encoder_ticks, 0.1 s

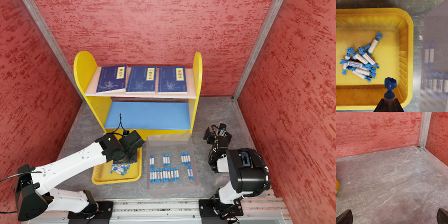R joints -1 91 15 62 11 6, 372 -344 115, 95 -21 -23, -23 -97 -5, 93. L joints -51 79 65 -67 -15 -54, 196 127 158, 30 2 -95, 7 -100 0, 11. Camera -118 -62 887, 63 0 -77, -1 -100 -1
2038,3082,2214,2759,2173,2116,93,1465,2942,2792,1287,1881,1432,11

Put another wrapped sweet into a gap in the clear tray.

2038,3082,2214,2759,2173,2116,93,1424,3058,2946,1195,1850,1396,7
